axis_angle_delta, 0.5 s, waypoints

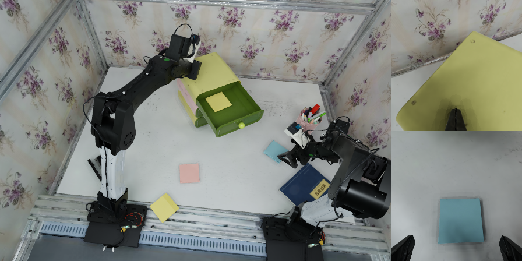R 291 -304 74, 41 54 -74, 79 -61 -1, 95. L 530 89 239, 74 -30 -61, -38 -93 -1, 0. Camera -196 28 875, 56 3 -83, 9 -100 2

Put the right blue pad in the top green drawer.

right position: -0.2 -0.1 -2.5; rotation: 0.50 -0.15 0.86 4.2; gripper: 9.6
left position: -0.4 0.0 -1.3; rotation: 0.32 0.95 0.00 2.7; gripper: 0.1
